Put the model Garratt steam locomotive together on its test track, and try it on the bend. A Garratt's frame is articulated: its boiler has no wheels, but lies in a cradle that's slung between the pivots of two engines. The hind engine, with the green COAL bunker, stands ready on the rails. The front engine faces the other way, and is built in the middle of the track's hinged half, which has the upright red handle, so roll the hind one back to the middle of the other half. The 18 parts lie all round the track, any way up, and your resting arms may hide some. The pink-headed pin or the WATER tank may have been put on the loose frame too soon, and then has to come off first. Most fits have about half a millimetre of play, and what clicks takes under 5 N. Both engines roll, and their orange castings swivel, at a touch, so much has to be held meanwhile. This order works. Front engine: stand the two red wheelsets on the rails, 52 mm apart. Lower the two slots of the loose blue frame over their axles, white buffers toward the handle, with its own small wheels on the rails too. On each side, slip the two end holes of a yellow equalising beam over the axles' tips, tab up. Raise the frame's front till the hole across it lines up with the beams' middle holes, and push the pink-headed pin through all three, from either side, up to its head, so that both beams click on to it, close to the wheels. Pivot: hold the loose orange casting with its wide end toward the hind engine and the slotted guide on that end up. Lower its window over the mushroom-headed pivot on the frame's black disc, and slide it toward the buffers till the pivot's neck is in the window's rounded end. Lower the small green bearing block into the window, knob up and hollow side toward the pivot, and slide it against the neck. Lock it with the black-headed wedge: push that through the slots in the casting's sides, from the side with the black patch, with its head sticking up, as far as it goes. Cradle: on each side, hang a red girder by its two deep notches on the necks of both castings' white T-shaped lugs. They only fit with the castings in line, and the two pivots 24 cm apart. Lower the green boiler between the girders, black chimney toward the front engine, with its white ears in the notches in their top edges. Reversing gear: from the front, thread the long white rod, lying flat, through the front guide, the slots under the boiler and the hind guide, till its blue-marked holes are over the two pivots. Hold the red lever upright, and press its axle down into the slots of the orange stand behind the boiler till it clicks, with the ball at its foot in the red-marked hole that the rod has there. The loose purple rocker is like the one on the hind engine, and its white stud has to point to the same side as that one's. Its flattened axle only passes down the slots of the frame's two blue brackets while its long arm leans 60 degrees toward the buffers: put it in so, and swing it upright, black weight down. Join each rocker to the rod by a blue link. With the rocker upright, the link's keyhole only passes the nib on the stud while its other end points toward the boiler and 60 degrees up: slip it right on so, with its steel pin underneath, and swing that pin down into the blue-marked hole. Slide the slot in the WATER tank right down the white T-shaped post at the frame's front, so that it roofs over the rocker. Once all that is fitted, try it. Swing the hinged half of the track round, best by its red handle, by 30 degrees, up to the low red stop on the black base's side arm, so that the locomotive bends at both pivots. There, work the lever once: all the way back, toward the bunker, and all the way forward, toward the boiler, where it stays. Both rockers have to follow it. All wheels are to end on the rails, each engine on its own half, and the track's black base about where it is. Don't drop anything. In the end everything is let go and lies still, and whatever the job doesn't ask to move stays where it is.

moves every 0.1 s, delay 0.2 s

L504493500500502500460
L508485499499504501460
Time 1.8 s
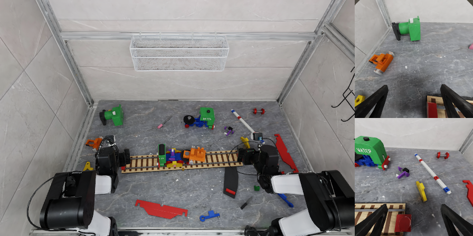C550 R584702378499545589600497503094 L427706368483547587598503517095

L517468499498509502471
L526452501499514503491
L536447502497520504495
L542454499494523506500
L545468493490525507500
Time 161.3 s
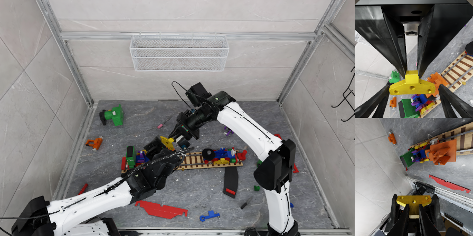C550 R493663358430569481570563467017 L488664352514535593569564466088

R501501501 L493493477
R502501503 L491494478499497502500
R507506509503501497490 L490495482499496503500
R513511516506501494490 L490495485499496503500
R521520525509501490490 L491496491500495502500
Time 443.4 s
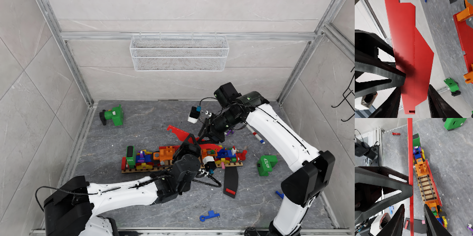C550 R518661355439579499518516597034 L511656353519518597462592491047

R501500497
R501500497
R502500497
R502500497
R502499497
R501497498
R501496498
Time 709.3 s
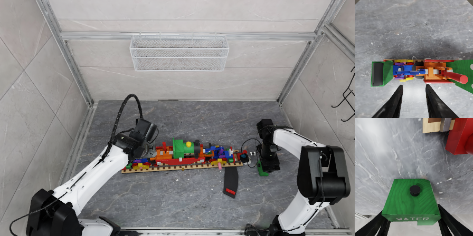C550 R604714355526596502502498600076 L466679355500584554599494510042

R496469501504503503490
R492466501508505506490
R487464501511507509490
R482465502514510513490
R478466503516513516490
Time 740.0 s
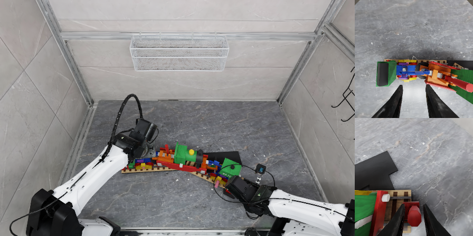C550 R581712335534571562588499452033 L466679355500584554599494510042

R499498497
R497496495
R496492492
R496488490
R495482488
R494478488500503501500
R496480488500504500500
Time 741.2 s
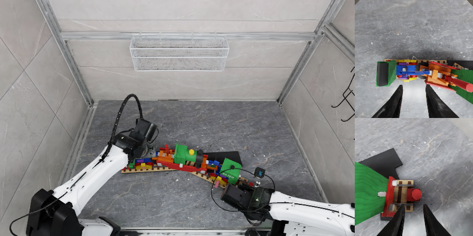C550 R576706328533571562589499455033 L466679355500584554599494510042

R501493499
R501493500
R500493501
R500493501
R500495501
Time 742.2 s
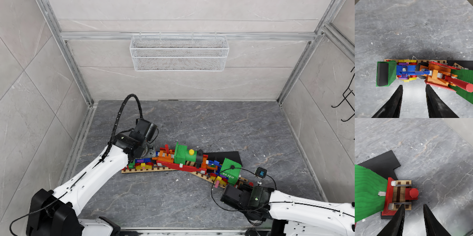C550 R577704327535571561588498452033 L466679355500584554599494510042

hold
L500500501500502500500
L500500501501505500500
L503499502501512499500
L506498502502518499500
L508497502503523498500
L510496502504526498500
L512495502505529497500
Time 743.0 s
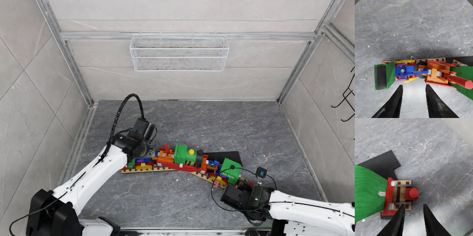C550 R577704327535571561588498452033 L467680355507585553600494497042

L513494503505530497500
L514494502505531497500
L515493502506531497500
L516493502506531497500
L516494502506531497500
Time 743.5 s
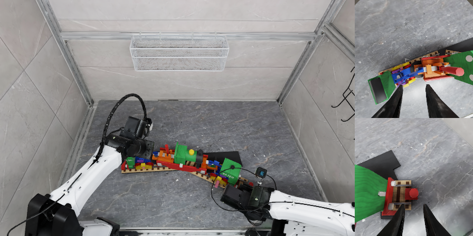C550 R577704327535571561588498452033 L468679357525583550594493466042

L515494503505531497500
L516494504505531496500
L515491505505530496500
L515489503505528496500
L515489501505528496500
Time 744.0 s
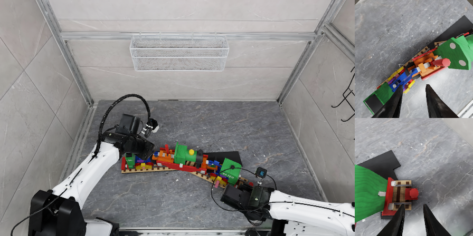C550 R577704327535571561588498452033 L471680358541582541577493437042

L514490500504529496500
L514492499504530496500
L513492498503531496500
L513492496503531495500
L513492496503531495500
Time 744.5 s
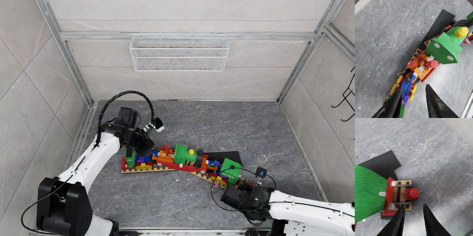C550 R577704327535571561588498452033 L474679361553580529553495415042

L513492494502531495500
L513492493502531495500
L512493492501531495500
L512493491501531494500
L511494490500530494500
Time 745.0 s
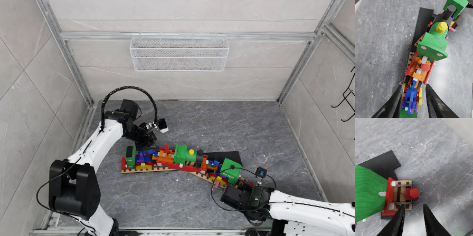C550 R577704327535571561588498452033 L478677364561578512520499402042

L510494489499528494500
L509494488498523495500
L507494487498518495500
L506494486497512495500
L505494488496507495500
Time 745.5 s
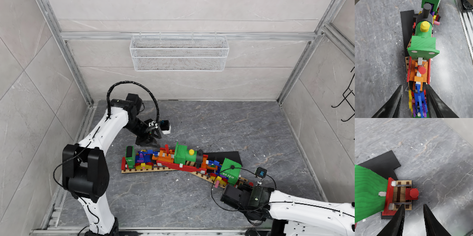C550 R577704327535571561588498452033 L480677366562578495490502400042

L505495490495504495500
L505495492495503495500
L505495493495502495500
L505496494496501496500
L504497496497500497500
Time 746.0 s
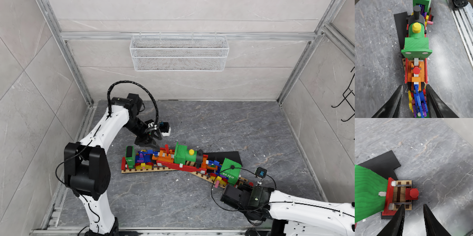C550 R577704327535571561588498452033 L481676364564577491484501401042

L502498498
hold
hold
hold
hold
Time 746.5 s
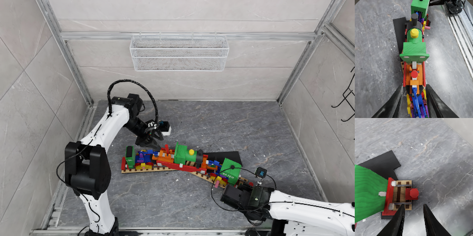C550 R577704327535571561588498452033 L482675363566574489484499401042

L501502502501499500486
L503504503501499500486
L507509502501499500492
L509514501
L509514499
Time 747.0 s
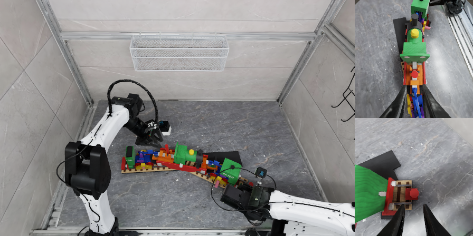C550 R577704327535571561588498452033 L482675364566574490484500401029

L509515497
L508513498
L507513497
L507512497
L506511497
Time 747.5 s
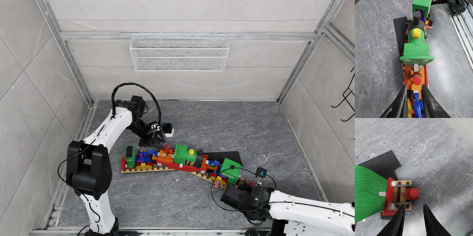C550 R577704327535571561588498452033 L485679364566574489484500401029

L506511497
L505509496499500501500
L504508495
L502507495
L501507496
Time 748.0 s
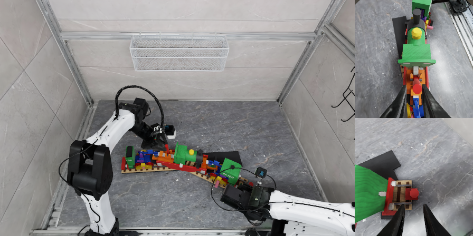C550 R577704327535571561588498452033 L487681363566574489484500401029

L501506496
L501505497
L501505497
L501505496
L500504497
L500502498
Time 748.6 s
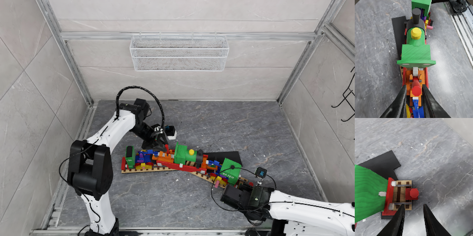C550 R577704327535571561588498452033 L487683363566574488484499401029

hold
hold
L499498500
L499498500
L499498500
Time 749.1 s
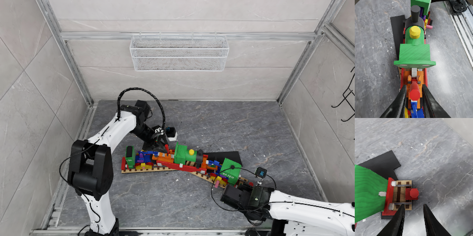C550 R577704327535571561588498452033 L488684362566574488484498401028

L499498500
L499498500
L499498500
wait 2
L499500500500500500480
L499500500500500500480
L499500500500500500491
hold
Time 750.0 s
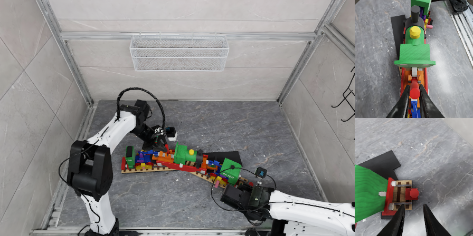C550 R577704327535571561588498452033 L487683362566575489485498401012

hold
hold
L498500501499500497490
L497500501499500494490
L496500501498500488504
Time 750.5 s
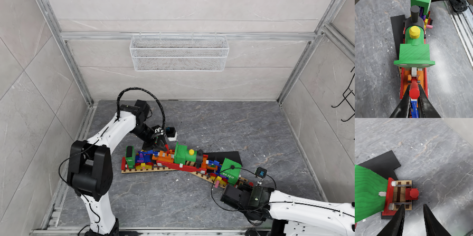C550 R577704327535571561588498452033 L487683362566575489484498401012

L496501500496500482500
L496501501496500480500
L497501501496501481490
L498501501496501479490
L500503501494502477504
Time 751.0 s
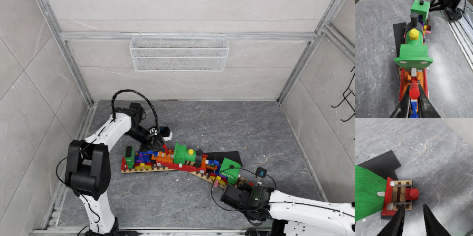C550 R577704327535571561588498452033 L485684362576564488485499401012

L501503501494501477500
L502502502494501480500
L503501501496501485490
L504501501497501489490
L504500501497500491490
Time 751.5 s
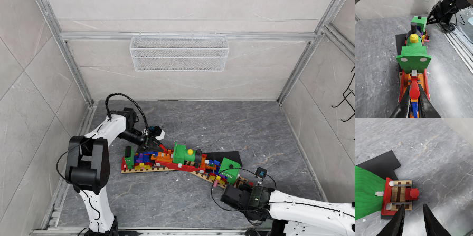C550 R577704327535571561588498452033 L483685362586549486484500401013

L504500501497500492490
L504501502496499492490
L504500502497499493490
L503500501498499496490
hold
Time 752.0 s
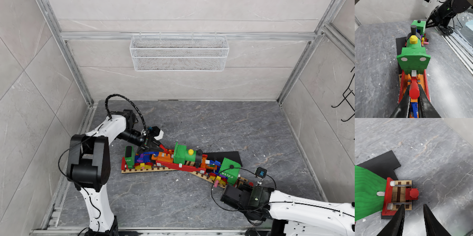C550 R577704327535571561588498452033 L484685363588544485483499401013

hold
hold
L501500500499500498504
hold
hold
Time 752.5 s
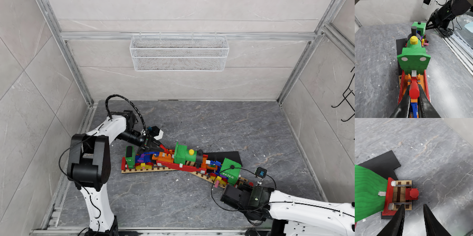C550 R577704327535571561588498452033 L484685363589543485483499401012

L500500500499500500490
hold
L499500501500500501504
hold
L501499500502500505500
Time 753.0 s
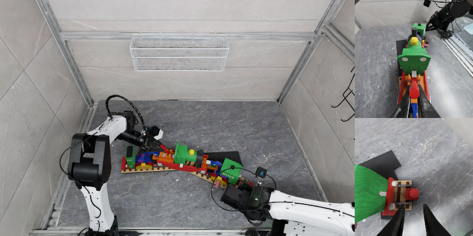C550 R577704327535571561588498452033 L485685363590541484483499401012

L504499499503501510500
L505498499504501516500
L504497499506501522500
L504497500508501525500
L501497501509500526500
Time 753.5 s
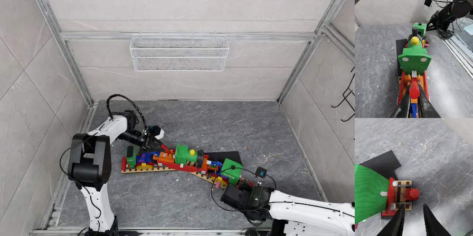C550 R577704327535571561588498452033 L486685362588545484484497401012

L498497501509499527490
L497497501509498529504
L496498501509498530500
L496498501509498531500
L495499501509498531500
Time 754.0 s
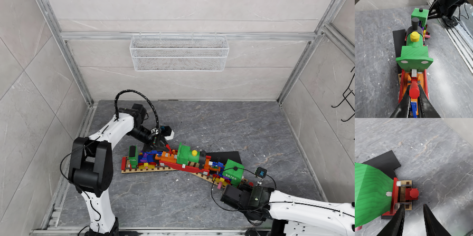C550 R577704327535571561588498452033 L490684362575564485482498402012

L494499501509497532500
L492500501509497532500
L490500502509497532490
L489501502508496530490
L488501503508496528504
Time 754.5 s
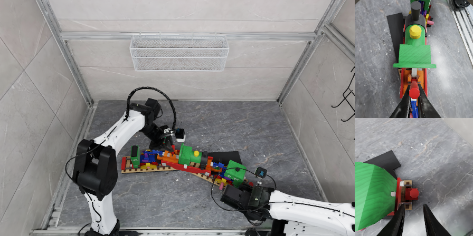C550 R577704327535571561588498452033 L495683361555583489481499402012

L488502503507496529500
L488503503507496530500
L488502503508496529490
L487503501507496528490
L485502502506496522504
